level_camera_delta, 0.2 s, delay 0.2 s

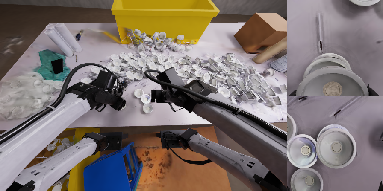R 103 432 190, -11 92 39, 99 9 6, 91. L -144 469 171, 15 96 23, 83 0 -56, 68. Camera 557, 1 91 41, 100 -1 0

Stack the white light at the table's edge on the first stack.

R500498501501501500501 L493502496501500502493
